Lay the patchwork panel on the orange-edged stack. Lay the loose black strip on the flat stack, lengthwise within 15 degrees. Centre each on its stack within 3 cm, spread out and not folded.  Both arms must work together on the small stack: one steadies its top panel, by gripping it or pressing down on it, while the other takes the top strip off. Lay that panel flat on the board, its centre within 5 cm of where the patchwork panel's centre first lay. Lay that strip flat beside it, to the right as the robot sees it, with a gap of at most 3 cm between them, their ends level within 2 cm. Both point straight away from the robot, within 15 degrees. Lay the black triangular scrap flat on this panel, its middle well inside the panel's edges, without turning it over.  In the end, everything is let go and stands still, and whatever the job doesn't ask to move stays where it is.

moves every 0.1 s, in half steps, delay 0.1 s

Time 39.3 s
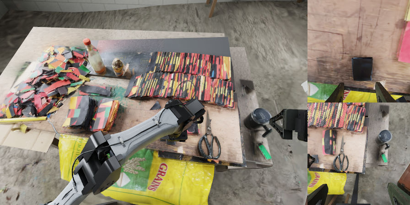C560 R589598292500588548600503495092 L518665302498600506600502498049

hold
hold
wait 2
L502508496500502500496
L505516492500504500500
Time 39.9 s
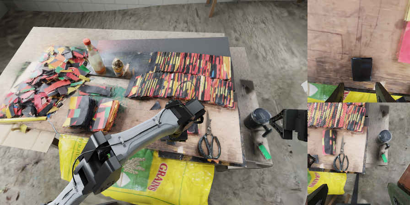C560 R589598292500588548600503495092 L519666302499600506600501498048

L501518490
L499518490
L498518496
L496518498
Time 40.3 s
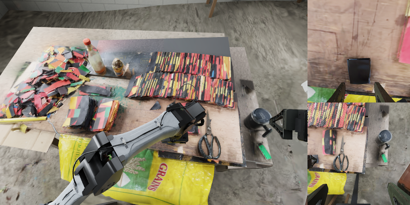C560 R589598292500588548600503495092 L520668301500600506600501497046

L494520496
L494520496
L496516498
L496512498
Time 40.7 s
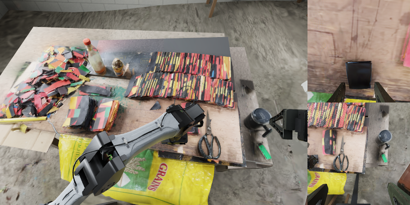C560 R589598292500588548600503495092 L520671301500600506600501497046

L496510498
L494510496500502502495
L496508498500502502495
L494506498500502502493
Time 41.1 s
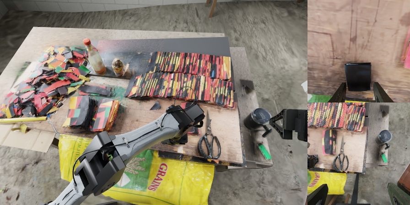C560 R589598292500588548600503495092 L520672301500600506600501497042

L496500500500502502495
L496500500
hold
hold
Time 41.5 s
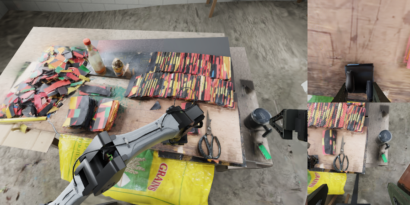C560 R589598292500588548600503495092 L520672301500600506600501497038

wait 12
L500500500
L500502500
hold
L498504500
L498504498
L498506498
L498506498
L498506498
L498506498
L498506498
L498504498
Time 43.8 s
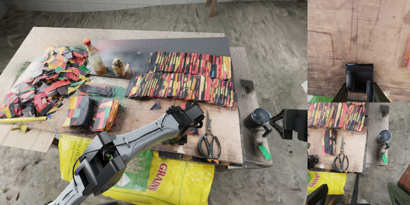C560 R589598292500588548600503495092 L519672301499600506600501496038

hold
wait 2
L500502500500500500495
L500502500500500500495
L500502500500500500495
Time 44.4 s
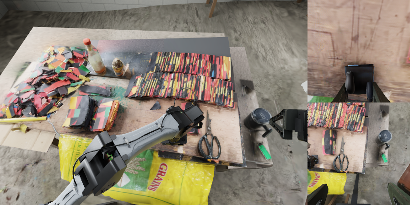C560 R589598292500588548600503495092 L519672301499600506600502496037

L500502500500500500506
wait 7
L500500500500500500514
L500500500500500500505
hold
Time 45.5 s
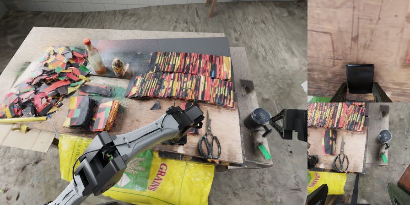C560 R589598292500588548600503495092 L519673300498600506600502496046

L502496500500500498495
L504496500
L502496500
L502496500
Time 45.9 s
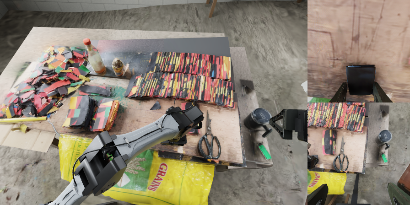C560 R589598292500588548600503495092 L519673301498600506600502496041

L502494500
L502494500
L502492500
L502492500
L502492500
L502492500
L502492500
L502492500
L502492500
L502492502
L504492502
L504492502
L506492502
L506492502
L506492502
L504494502
L502496500
hold
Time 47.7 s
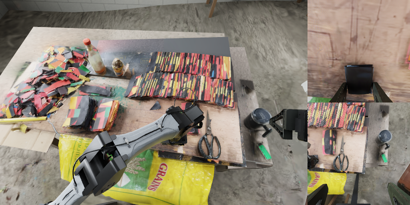C560 R589598292500588548600503495092 L520672301500600507600501496041

hold
hold
hold
L500496502
L500494500
L500494500
L500494500
L500494502
L500494500
L500496502
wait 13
L500500500500500500495
L500500500500500500495
L500500500500500500494
L500500500500500500494
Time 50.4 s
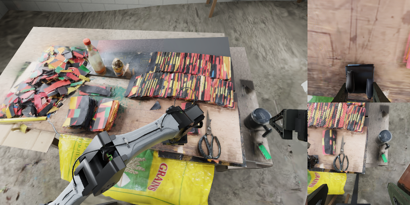C560 R589598292500588548600503495092 L520672301500600507600500496037

L500500500500500500495
L500502500500500500495
L500504500500500500507
L500508498
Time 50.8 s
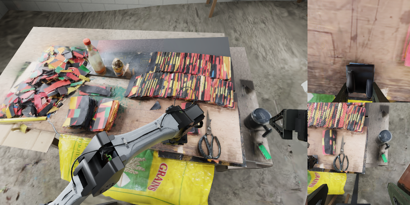C560 R589598292500588548600503495092 L520671301500600507600500496035

L498510498
L498510498
L498510498
L498510498
L498510500
L498510500
L498508498
L498508498
L498508500
L498508498
L498508500
L498508500
L498508500
L498508498
L498508498
L498508498
L498508500
L498508500
L498508498
L498506498
L496506500
L498506498
L498506498
L498506498
L498506500
L498504500498500502514
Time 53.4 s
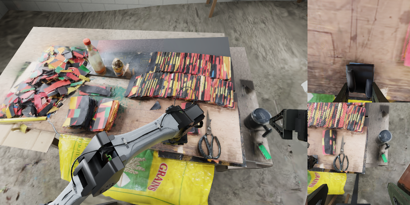C560 R589598292500588548600503495092 L520671301500600507600500496035

L498504498498500502506
L500496500
L502486502
L500486502
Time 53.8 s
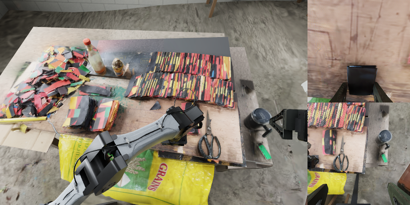C560 R589598292500588548600503495092 L519673300499600505600501496042

L502486502
L504488502
L504488502
L504490502
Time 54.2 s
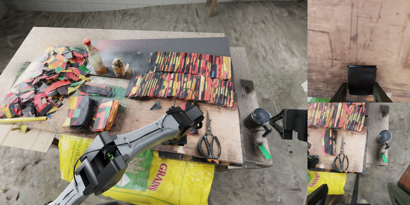C560 R589598292500588548600503495092 L519673300499600506600501496041

L504490502
L502490502
L502490502
L502490502
L502490502
L502490502
L504490502
L504490502
L504490502
L504490502
L504490502
L504492502
L504490502
L504492502
L504492502
L502492502
L502494502
L502496500
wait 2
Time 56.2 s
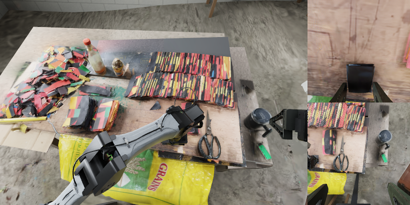C560 R589598292500588548600503495092 L520672301500600506600500496041

hold
L498502500500500500495
L498502500500500500495
hold
L496502498
L496502498
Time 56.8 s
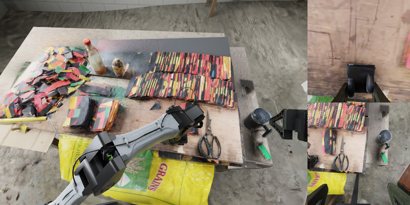C560 R589598292500588548600503495092 L520672301500600506600500496037

hold
L498502498
L496504498
L498504498
L496504498
L496504498
L496504498500500502495
L496504498500500502495
L498504498500500502495
L498504500500500502495
L498504500500500502495
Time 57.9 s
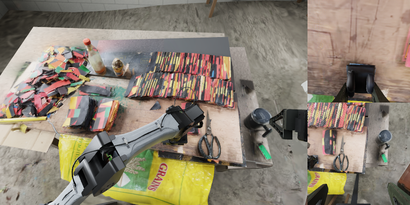C560 R589598292500588548600503495092 L520671301500600506600500496036

L498504500500500502506
L500504502
L500504502
L500504502
L500504502
L500504502
L500504502
L500504502
L500504502
L500504502
L500504502
L502504502
L502504502
L502506502
L500508500
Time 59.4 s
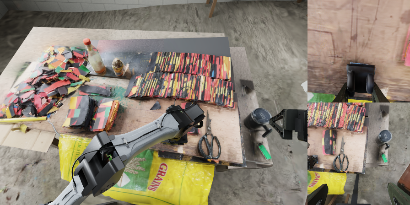C560 R589598292500588548600503495092 L520671301500600506600501496036

L498508500
L498508500
L498508500
L498508498
L498508500
L498508500
L498508500
L498506498
L498506498
L498506498
L498506498
L498506500
L498504498
L498500500500500500508
L498494498
L498490498
L498486500
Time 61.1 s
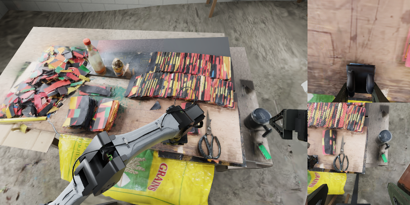C560 R589598292500588548600503495092 L520671301499600506600501496036

L498482500
L500476500
L502476500
L502478502
L502480502
L504480500
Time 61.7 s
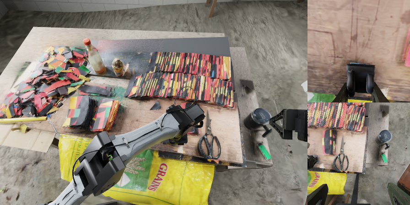C560 R589598292500588548600503495092 L520671301499600506600501496036

L502480500
L502480502
L504482502
L504484502
L506486500
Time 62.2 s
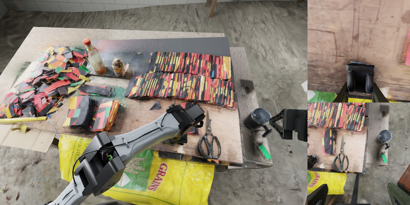C560 R589598292500588548600503495092 L519670301498600506600502496035

L506486500
L506488500
L506488502
L506488502
L504488500
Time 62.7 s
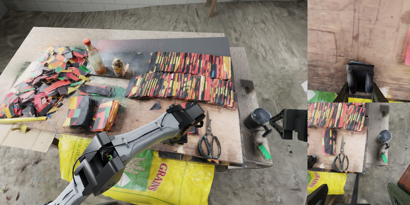C560 R589598292500588548600503495092 L519670301499600506600502496034

L504490500
L502492500
L502492500
L502492498
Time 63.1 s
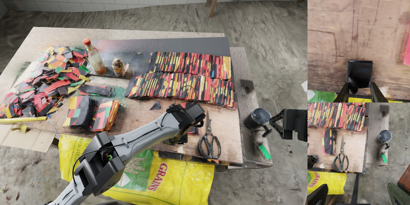C560 R589598292500588548600503495092 L519670301499600506600502496034

L502492498
L502492498
L502492498
L502492500
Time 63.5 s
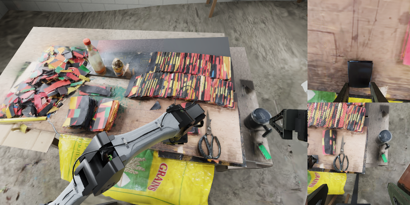C560 R589598292500588548600503495092 L519670301499600507600501496034

L502494500
L502496498
hold
hold
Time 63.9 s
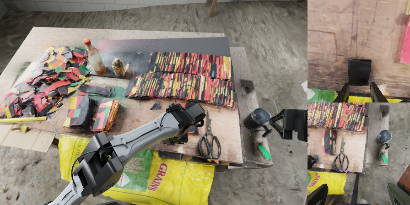C560 R589598292500588548600503495092 L520669301500600507600501496034

hold
hold
hold
hold
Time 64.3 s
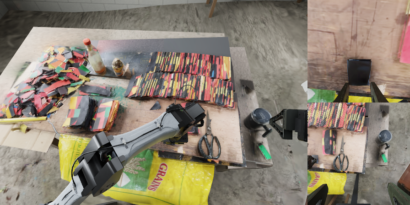C560 R589598292500588548600503495092 L520669301500600507600501496034

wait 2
L499500510500504500518
L499500522502506500518
L500506530502508500509
L496516534502510502500
